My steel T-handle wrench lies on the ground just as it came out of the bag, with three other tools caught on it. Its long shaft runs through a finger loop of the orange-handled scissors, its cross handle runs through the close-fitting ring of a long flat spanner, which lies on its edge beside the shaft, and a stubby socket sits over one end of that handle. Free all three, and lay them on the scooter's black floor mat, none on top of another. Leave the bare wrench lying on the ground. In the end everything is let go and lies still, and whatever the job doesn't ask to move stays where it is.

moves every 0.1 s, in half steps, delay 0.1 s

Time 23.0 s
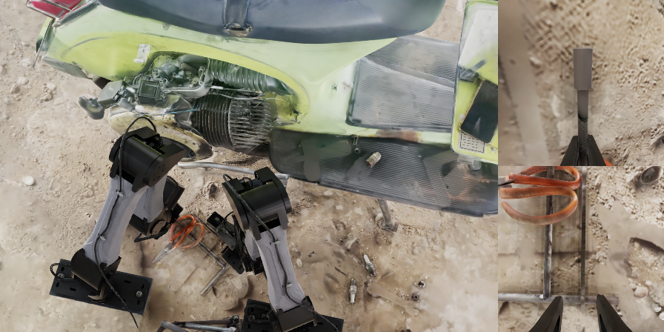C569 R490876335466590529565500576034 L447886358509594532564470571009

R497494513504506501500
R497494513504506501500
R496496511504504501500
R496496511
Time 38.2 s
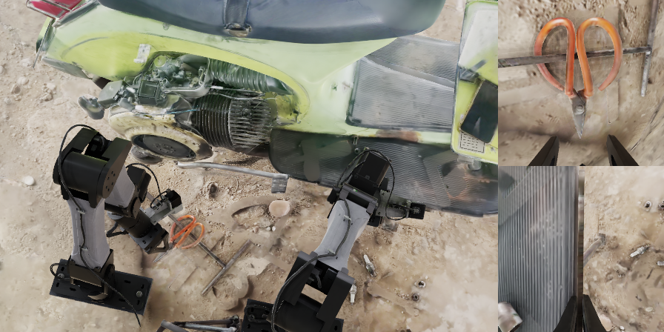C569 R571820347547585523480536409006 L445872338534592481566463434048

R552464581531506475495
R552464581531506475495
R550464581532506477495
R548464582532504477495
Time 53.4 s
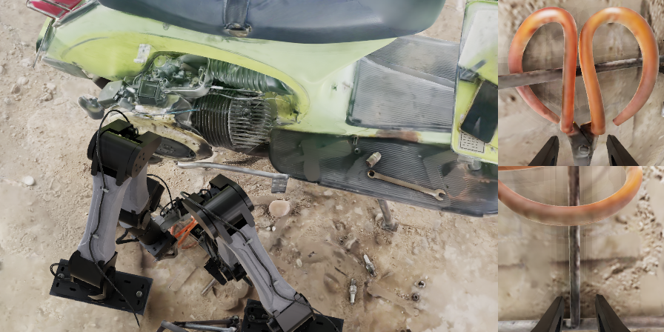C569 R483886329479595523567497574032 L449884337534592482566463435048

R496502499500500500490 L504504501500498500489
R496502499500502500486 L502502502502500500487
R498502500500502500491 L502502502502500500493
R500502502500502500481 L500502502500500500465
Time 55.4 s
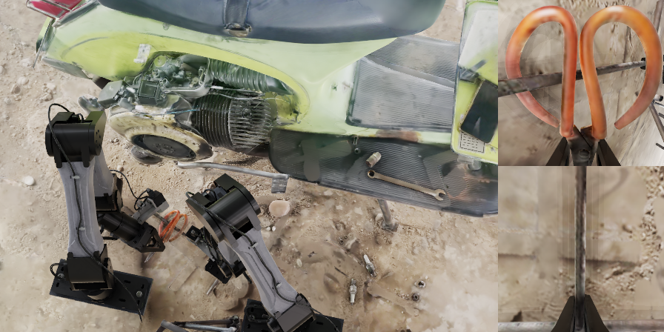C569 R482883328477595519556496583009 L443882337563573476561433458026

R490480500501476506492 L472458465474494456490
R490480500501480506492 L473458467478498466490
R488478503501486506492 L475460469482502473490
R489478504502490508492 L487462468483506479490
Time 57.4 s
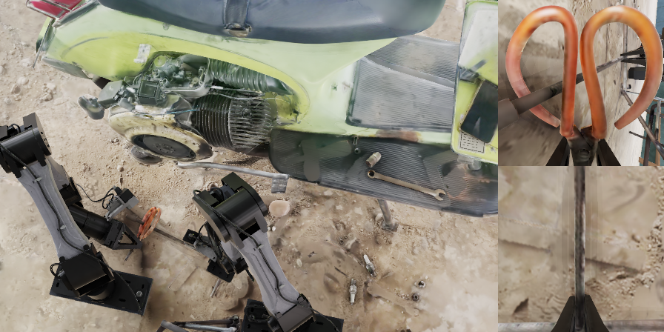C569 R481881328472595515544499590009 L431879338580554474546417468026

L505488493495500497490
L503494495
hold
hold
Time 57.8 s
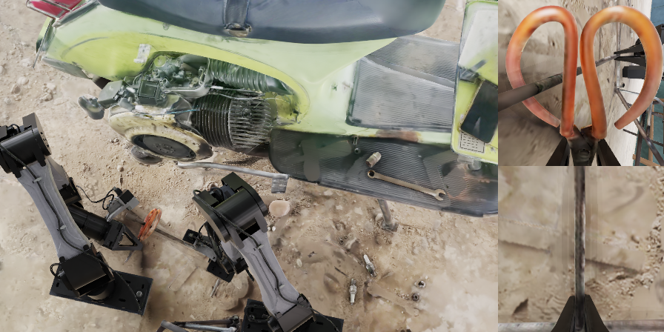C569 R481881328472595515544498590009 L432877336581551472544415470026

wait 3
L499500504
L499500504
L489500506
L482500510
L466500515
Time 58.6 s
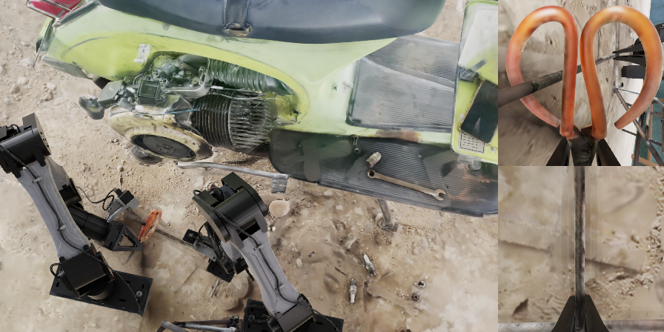C569 R481881328472595515544498590009 L432877336581551472543415471026

L455502520
L445502522
L443500522
L445496518498506498490
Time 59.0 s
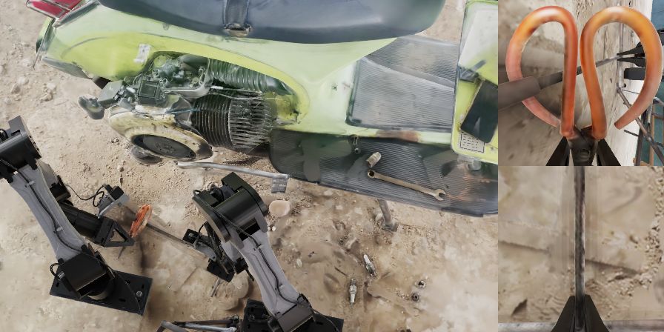C569 R481881328472595516544498590009 L425877340582552475545416471026

L448494513493508497490
L448492507491508496490
L449494503491508494490
L456490475490506492490
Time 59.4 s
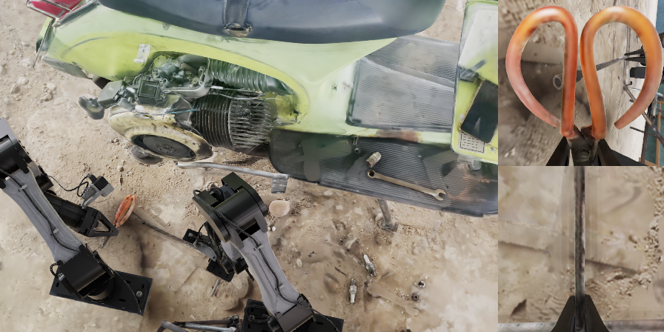C569 R481881328472595516544498590009 L416877346580555476547417469026

L466486454490506492490
L475482442490506492490
L482484446491508494490
L486486456493510495490
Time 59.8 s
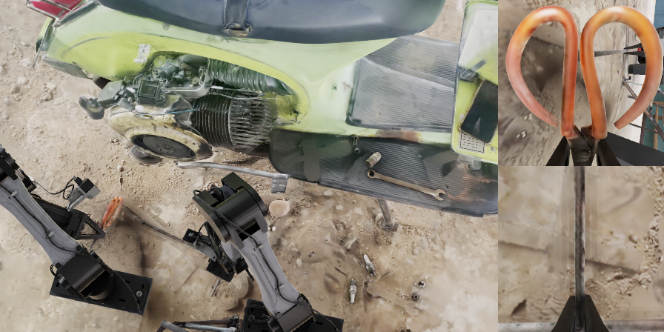C569 R481881328472595516544498590009 L408876343581553477546416470026

L490486461495510495490
L491488467495508497490
L490488471495508497490
L490486473495506497490
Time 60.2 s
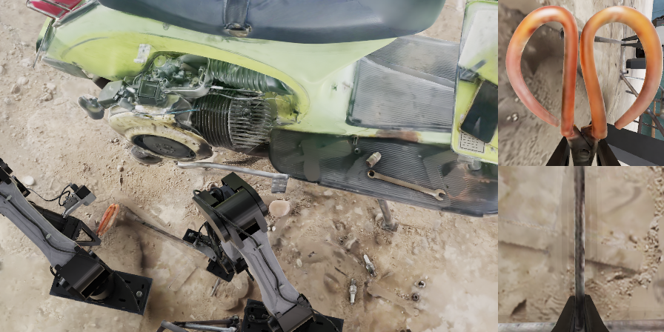C569 R481881328472595516544498590009 L407875339581552475545416471026

L489486476498506498490
L489486476498506498490
L492486481498506498490
L492488490498506498490
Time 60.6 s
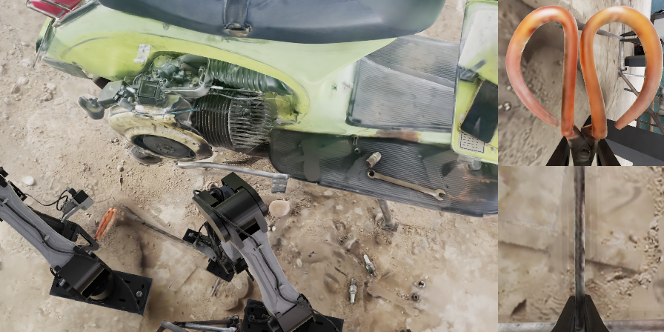C569 R481881328472595516544498590009 L406874336582551474544415471026

L494488493498506500490
L495488495498506500490
L495488495
L493488497
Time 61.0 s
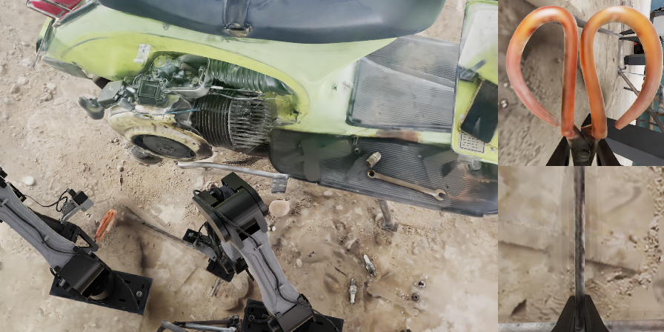C569 R481881328472595516544498590009 L405874335582551474544415471026

L493490497
L496492499
L498496498
hold
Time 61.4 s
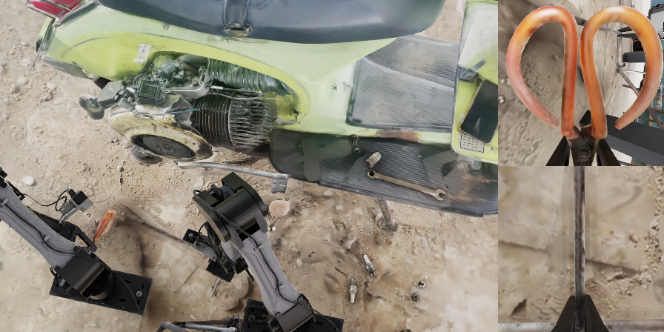C569 R481881328472595516544498590009 L405873334581551472544415471026

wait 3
R500506500
R500510500
R502518500500500498493
R502526498
R502528498
R499528504500500498493
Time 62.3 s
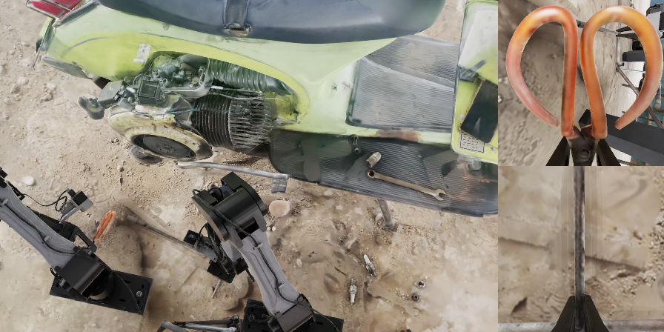C569 R482882327474595514544499590009 L405873334581551471543415471026

R493522514
R489520517
R491516514504500501521
R494514509504500501521
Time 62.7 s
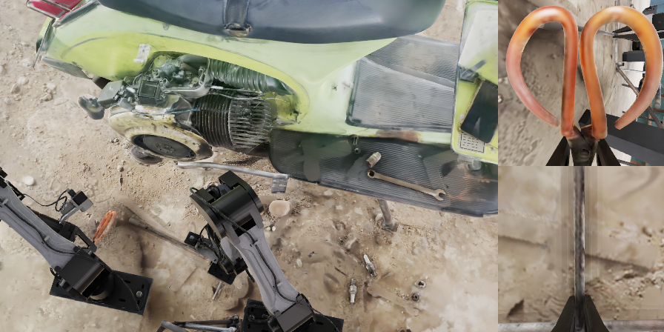C569 R482884327474596513544499590010 L405873334581551471543415471026

R496512509504500501516
R499514504
R502516500
R503516497
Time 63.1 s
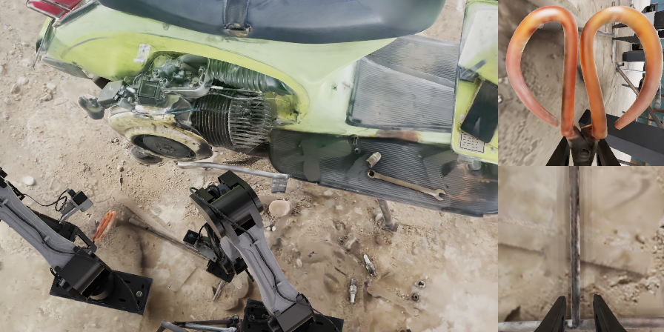C569 R481884328473595516544498590028 L405873334581551471543415471026

R503514497
R502508502
R504490501 L519480502509506502490
R510474498 L535460503515510505490
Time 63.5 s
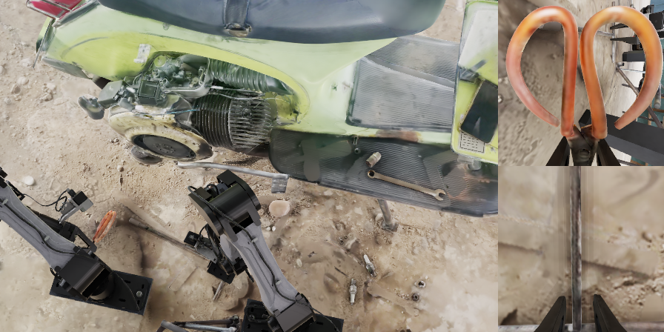C569 R482886328473595515544498590028 L405872334581551471543415471026

R519460492500502498500 L552444503522516510490
R525446491500504498500 L557446510529516512490
R535444484495506497500 L557456518534514513490
R533462481493504495500 L537480521526506509490
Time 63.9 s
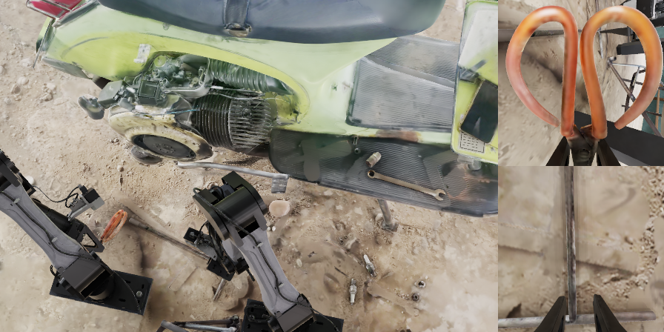C569 R482880330471594519546496589028 L413860332576556466543418461026

R549478473489510494500 L540482522528506508490
R566490465486516491500 L546478523528508508490
R580488464486524493500 L559462520533510511490
R559488469489516494500 L545472521526506507490
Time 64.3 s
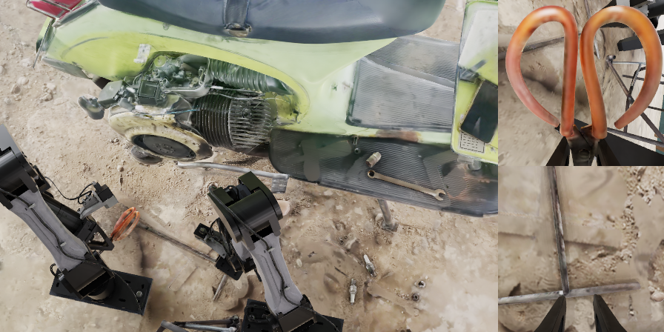C569 R489877329475595518554498584028 L421853332570563466542425448026

R554484476491516496500 L546474525524502507490
R557482478489518496500 L553472526524500505490
R568480475489522496500 L568460520526504507490
R555486470489516496500 L550472524521500504490
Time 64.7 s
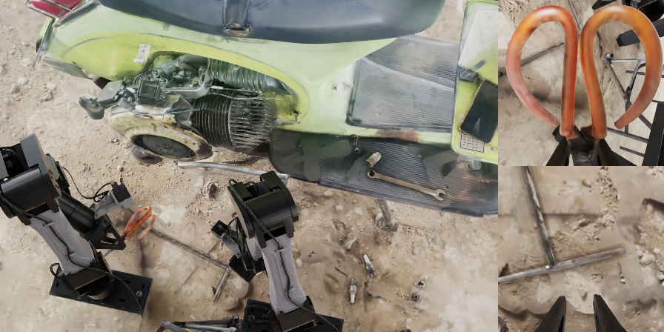C569 R499875328479596519565499576028 L429846332563570467539434435026

R551486462485514495500 L553470526519496502490
R553484462485516497500 L563464517515498501490
R564478464485522497500 L578452512519504504490
R549484463487514497500 L561462516514498499490
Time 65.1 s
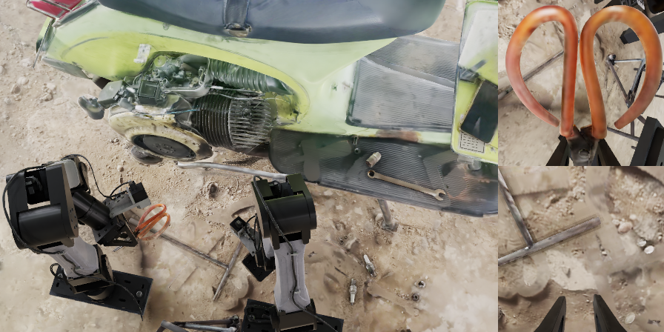C569 R508874327483597519575500566028 L436840333556578471536446424026

R544484458485512497500 L562462513512494497490
R548484455483514497500 L568462512508494500490
R562478454483522497500 L585452513517502503490
R544484458483514497500 L565462519512496497490
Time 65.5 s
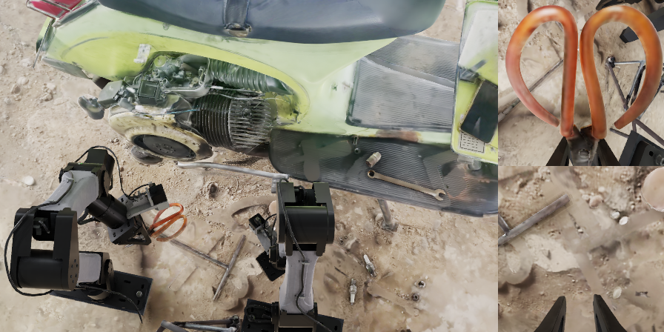C569 R517871326487597518583501555028 L445834332549583474531456416026

R539484451481512498500 L565462527512492497490
R543484450479512498500 L573456534516494501490
R555478453481520498500 L592444540527504500490
R539482463485514499500 L574452548526498498490
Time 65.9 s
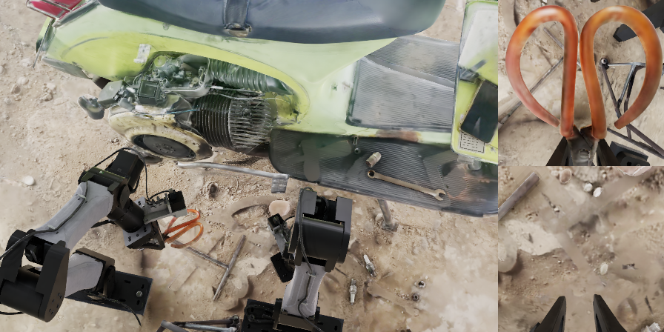C569 R526869323491598515590502544028 L454829329544586474526460412026

R536480466485512499500 L575456554526494498490
R542478467484514499500 L583456552529496500490
R555474468485522499500 L603446552536506498490
R539478473487514499500 L589454555531500493490
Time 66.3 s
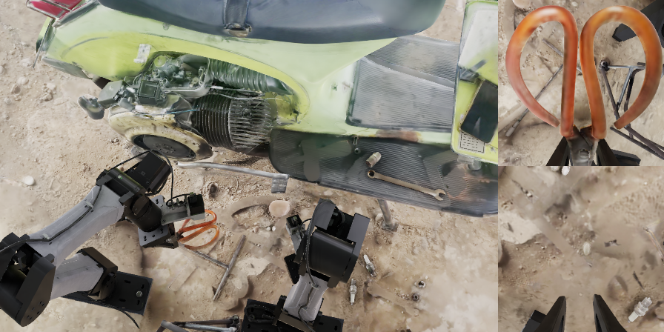C569 R534866320494599513595502532028 L462823328537590477521468408026

R534478466486512501500 L592458556532498495490
R537478461484516501500 L600458554532500497490
R550472465484522501500 L620448552536506496490
R535476474488514501500 L601456550531502491490
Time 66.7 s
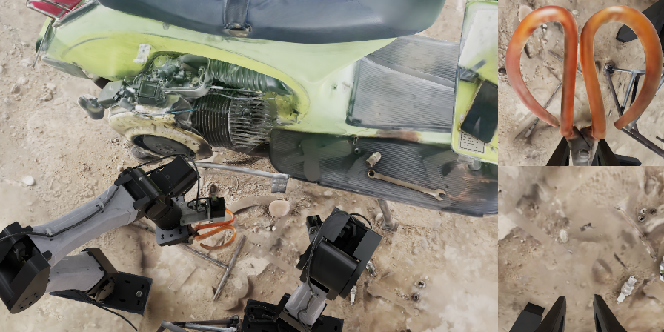C569 R543864318497599511598501519028 L471818330531594484514479403026

R533476473488514501500 L598460549529500492490
R535474464486516501500 L602460546529502494490
R549470463486524501500 L624452545534508495490
R535474474488516501500 L607458543529504490490
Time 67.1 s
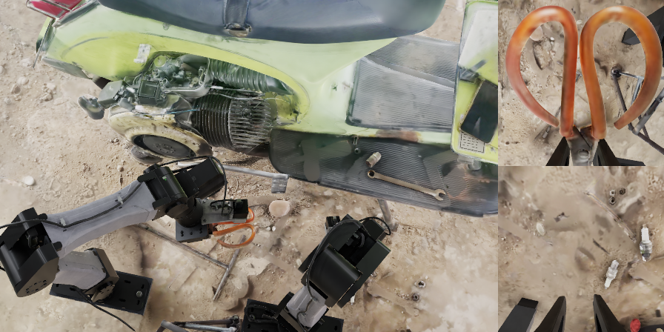C569 R551861316500600508600499506028 L480813331525596491507489401026

R533474473488516503500 L605462543529504492490
R534474466488518503500 L607464541529506494490
R547468463488526503500 L627458540532512495490
R533474473490518502500 L608466536527506490490
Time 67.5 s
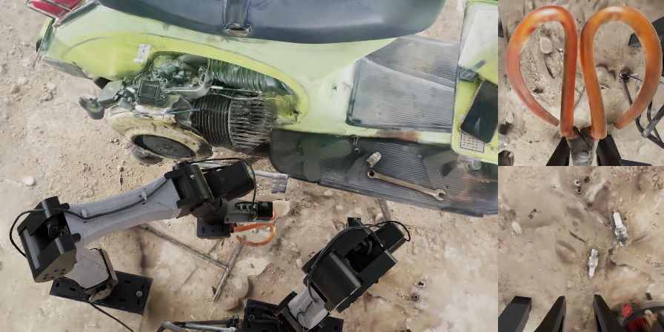C569 R560859314503600505600497494028 L491808333520598499499499400026

R510480479491508504500 L604468537527508492490
R486488481491500506500 L604470537530510496490
R482490481491500508500 L627466538532516495490
R485490485493498506500 L635472547531518493490
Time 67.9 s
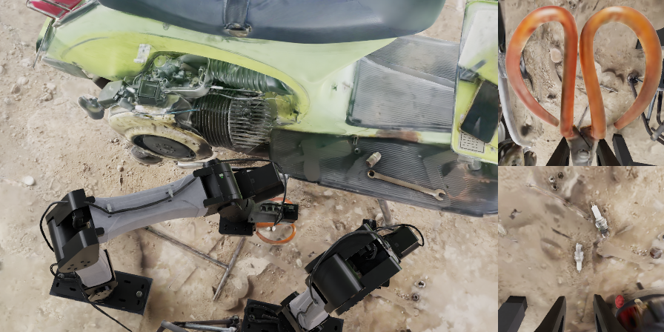C569 R564857312505600503599496488028 L502803335516599506491507401026

R485490487495500505500 L627478557532516495490
R490490490495500505500 L613484560530512496490
R492492493 L601494572523508493490
R495496495 L591504583518506490490
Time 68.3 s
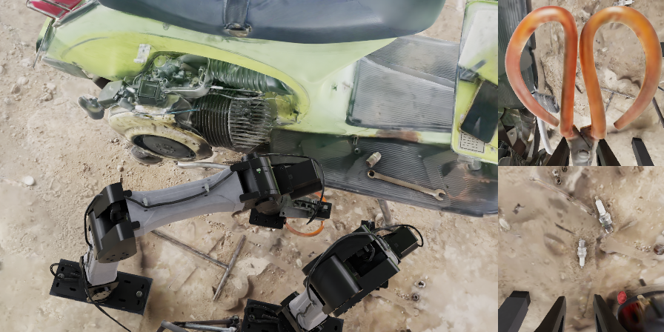C569 R563856311503600501599497488028 L515799340513598514482517403026

L580508577514502489490
L578514590512498487490
R503500503 L581516599511498485490
R503500503 L578514588511498483490
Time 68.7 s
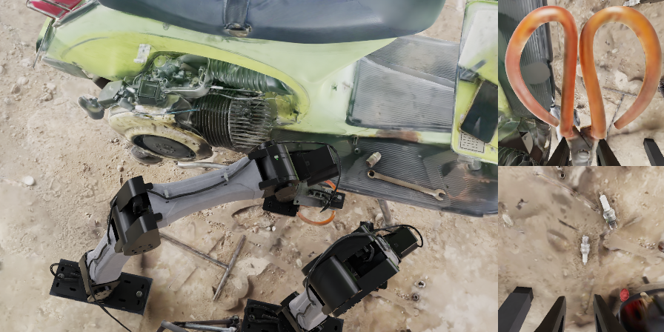C569 R562856310501600500599499488028 L521800346512598516478518404026

R503500503 L574522588511498483490
L570530589509500484490
L571538595509500484490
L568546598509498484490
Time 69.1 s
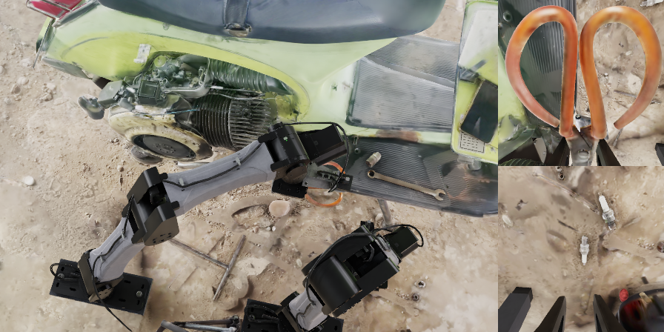C569 R562856310502600500599498488028 L526803358511598517478519404026

L559536575509498484490
L559534565508500482490
L562530558508500480490
L566532560510498478490
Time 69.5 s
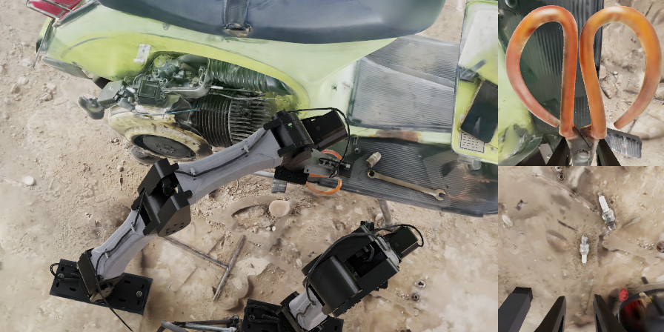C569 R562856310502600500599498488028 L526808366509598517478518404026

L563538556508498478490
L561538548510498478490
L565534545509498476490
L564536542509498476490
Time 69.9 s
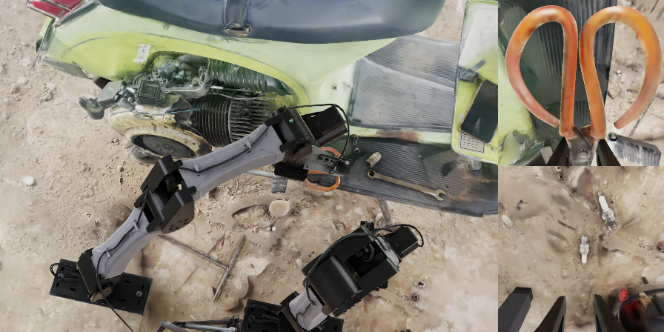C569 R562856310502600500599498488028 L526812368508598517477518404026

L562538542509498476490
L562542540508496478490
L559540538508496478490
L561532538509496476490
